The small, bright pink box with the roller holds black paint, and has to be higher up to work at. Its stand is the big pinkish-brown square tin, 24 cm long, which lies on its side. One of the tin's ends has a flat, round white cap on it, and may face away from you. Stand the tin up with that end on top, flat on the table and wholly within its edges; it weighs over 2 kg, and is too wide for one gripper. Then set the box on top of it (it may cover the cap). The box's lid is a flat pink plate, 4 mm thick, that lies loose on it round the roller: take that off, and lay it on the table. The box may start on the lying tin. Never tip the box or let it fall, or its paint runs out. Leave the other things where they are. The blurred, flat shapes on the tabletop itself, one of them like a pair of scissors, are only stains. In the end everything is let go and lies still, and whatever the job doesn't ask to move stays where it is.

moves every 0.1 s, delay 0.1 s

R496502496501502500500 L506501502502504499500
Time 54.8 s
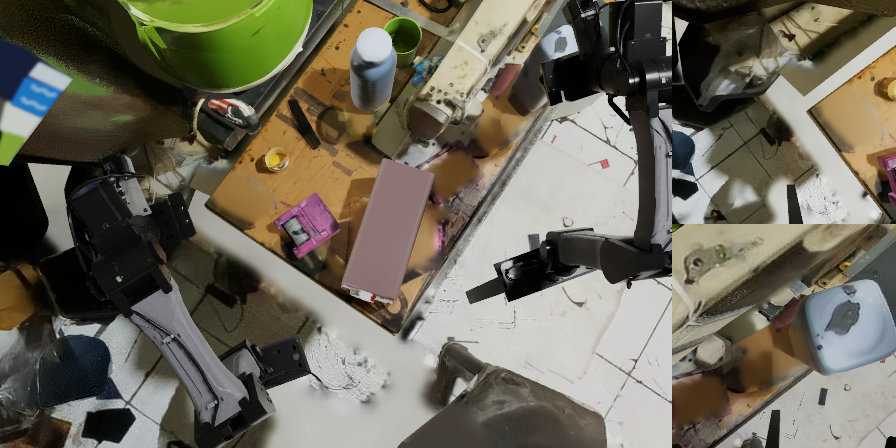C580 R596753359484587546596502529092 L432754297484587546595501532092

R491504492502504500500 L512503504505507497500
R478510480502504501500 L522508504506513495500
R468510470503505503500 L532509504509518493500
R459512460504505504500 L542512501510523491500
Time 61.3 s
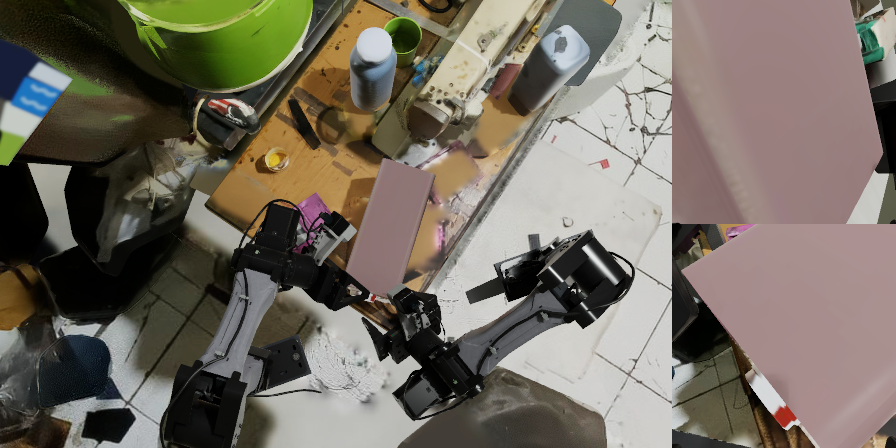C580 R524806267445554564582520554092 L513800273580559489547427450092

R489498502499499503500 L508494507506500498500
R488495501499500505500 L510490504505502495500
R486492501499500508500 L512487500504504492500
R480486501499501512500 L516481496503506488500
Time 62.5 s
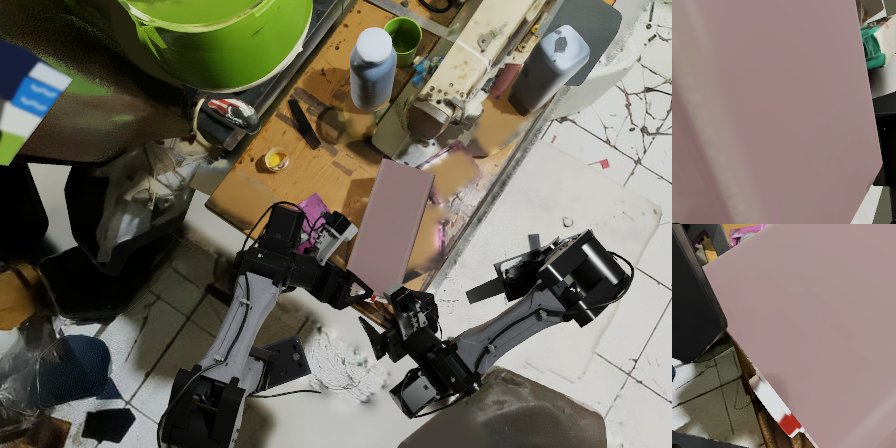C580 R523805267445555563582520554093 L513799272579561490551426456093

R463396487487502537500 L528401458480511472500
R467387483481501539500 L530395457479510472500
R468383480478501540500 L532392456479509472500
R471381481475500541500 L535395460479509472500
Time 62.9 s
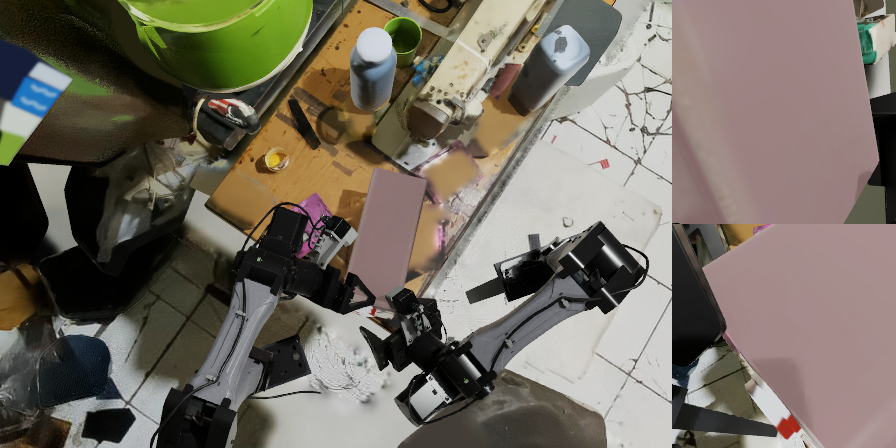C580 R523794261441562552579530553093 L514788266576563483557423472093

R473379484472499542500 L538397467480508473500
R477385498478500539500 L542401483491509471500
R479390509484500537500 L544403496502510469500
R487414523492499525500 L538421522512508474500
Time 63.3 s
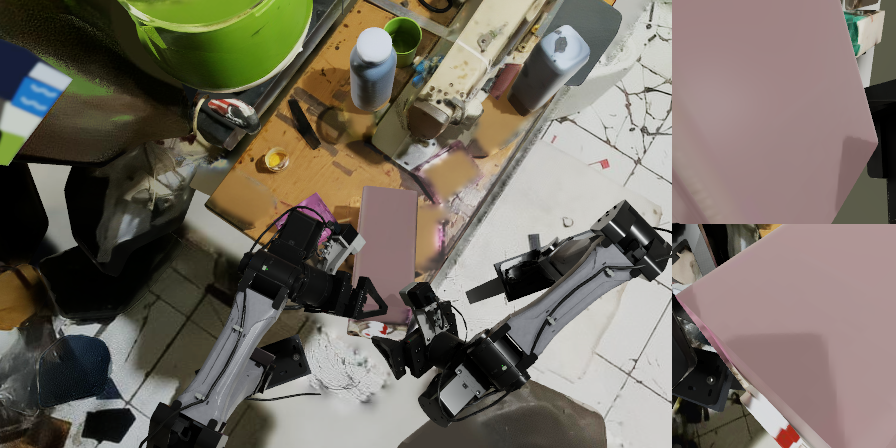C580 R528781258436567538575543551093 L518775261575562476560422486093

R493436534498497515500 L533437544520505480500
R493445536497496513500 L527448554521504484500
R493453533496494511500 L521457557523503487500
R489456528494493514500 L520463557522504487500
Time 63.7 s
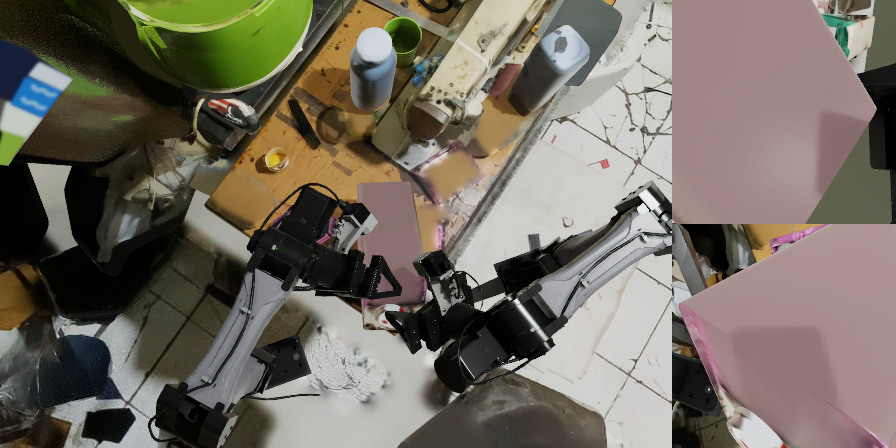C580 R532772271438569537575541551093 L523766270575562476560421488093

R486460525493492515500 L520467557522505487500
R484465522493490515500 L521472558522505487500
R483468519493489516500 L522475559523505487500
R481472516493488516500 L522480558524505487500
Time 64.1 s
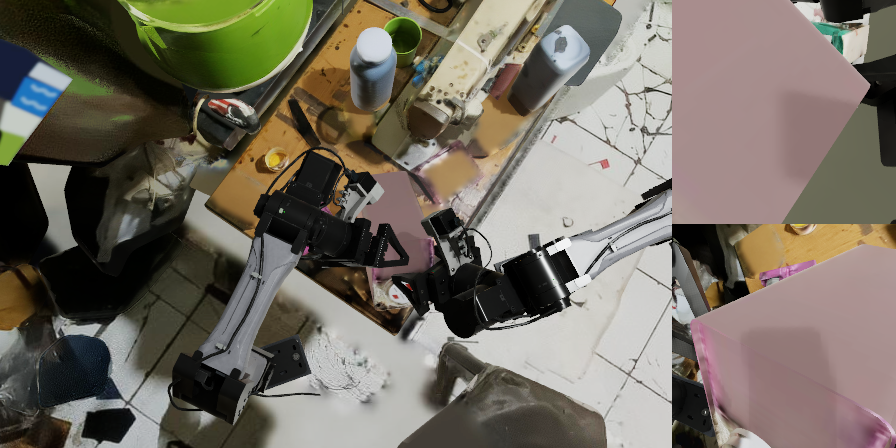C580 R534766284436569535575544550093 L525761281576561477560421487093

R480473514493486517500 L523484559524505487500
R479475512493485517500 L523489558523505487500
R478477510494484518500 L523493557523506488500
R476478507495483518500 L523497554522506489500
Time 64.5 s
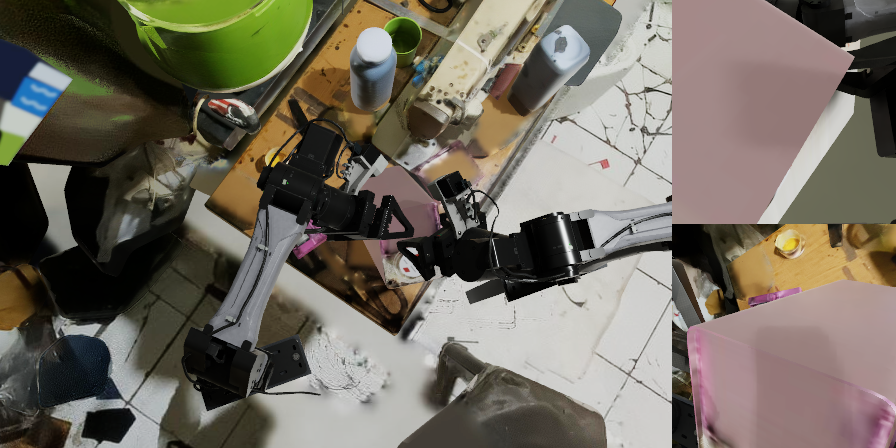C580 R536764297436568535574546549093 L527759292578559480557419485093

R475479506496482519500 L523501552521506490500
R473480503496482519500 L523503549519506491500
R473480503496482520500 L523504545518506491500
R472479502497483519500 L523503540517506491500
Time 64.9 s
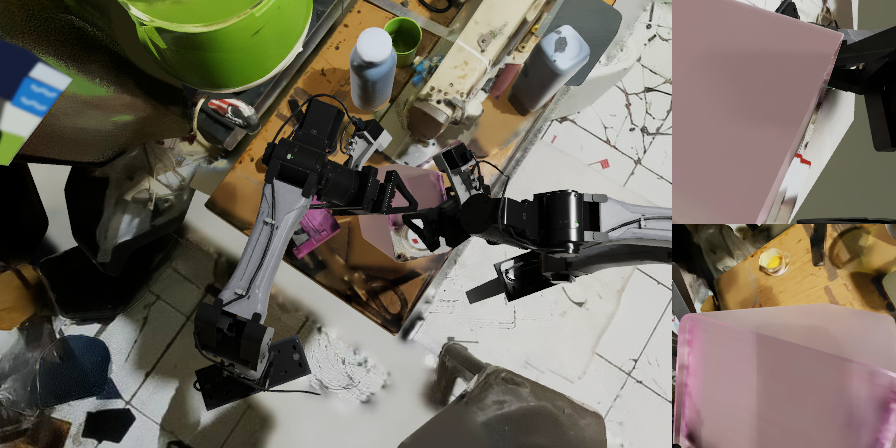C580 R539766307436568535575545549093 L529761302579558483556419482093

R471478501498484520500 L522502535516507491500
R472477500498485519500 L520500532515507492500
R473475500499487519500 L519498530515506493500
R477477498499488516500 L515497528516505495500
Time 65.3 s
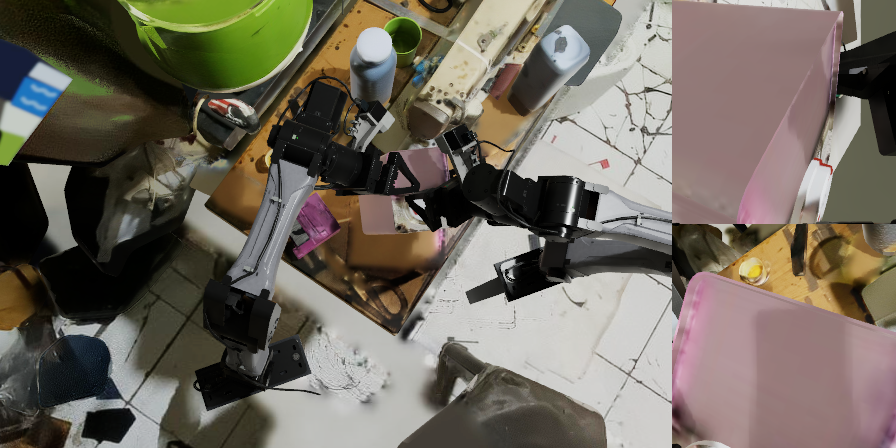C580 R541769315438570535576544547093 L530764311579560487556421477093

R481480498501490513500 L511497528516504496500
R490487496501492509500 L504496522514503498500
R499494495500494505500 L498496517511501499500
R509492493501495504500 L491494511509502499500
